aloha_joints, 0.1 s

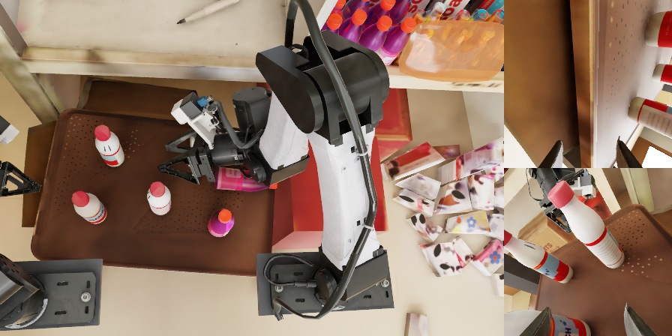R joints 23 136 32 56 -58 -8, 239 28 427, 0 93 -38, 82 -22 -53, 58. L joints 41 148 65 -47 32 61, 202 290 348, -7 -76 -65, -10 -64 76, 41. Camera -4 12 1184, 28 -17 -95, -5 -99 16
[0.719, 2.591, 1.128, -0.818, 0.563, 1.061, 0.44, 0.400, 2.374, 0.559, 0.986, -1.014, -0.133, 0.63]

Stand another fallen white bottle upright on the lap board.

[0.719, 2.591, 1.128, -0.818, 0.563, 1.061, 0.46, 0.400, 2.219, 0.480, 0.841, -0.874, 0.274, 0.64]
